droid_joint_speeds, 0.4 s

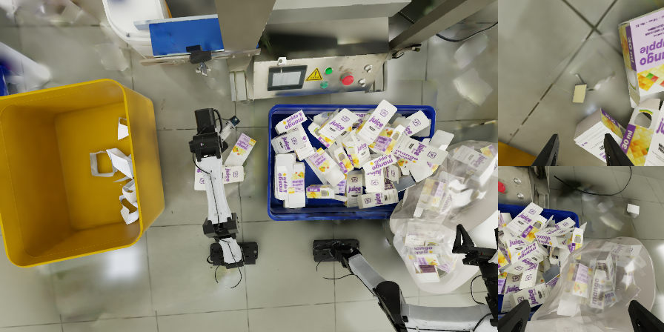R joints -66 89 123 -88 -37 -55, 218 -459 415, 75 -18 -64, -6 -98 20, 95. L joints 8 138 135 -85 0 57, 467 291 110, 3 1 -100, -75 -66 -3, 44. Camera 476 221 1063, -11 -6 -99, 0 -100 6

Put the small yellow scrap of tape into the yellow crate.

[0.00, 0.00, 0.00, 0.00, 0.00, 0.00, 0.00, 0.00, -0.02, -0.05, 0.04, 0.00, 0.01, 0.53]
